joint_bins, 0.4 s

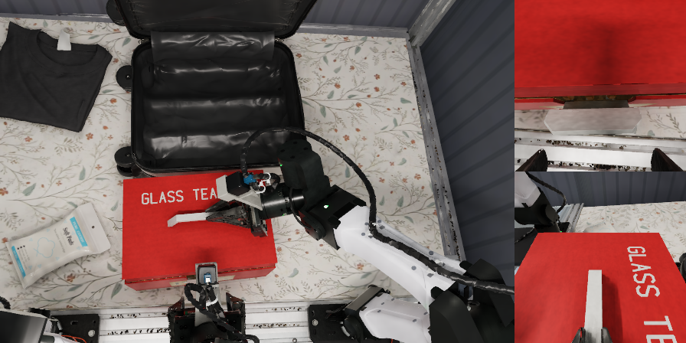R joints 34 78 38 3 -58 -25, 189 -8 174, -12 94 -32, 99 8 -12, 12. L joints -101 103 79 -77 -36 -107, 44 4 132, 61 5 -79, 6 -100 -2, 75. Camera 1 7 886, 35 -13 -93, -4 -99 12

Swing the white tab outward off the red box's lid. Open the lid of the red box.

119 146 163 87 105 157 0 122 112 131 119 122 143 207
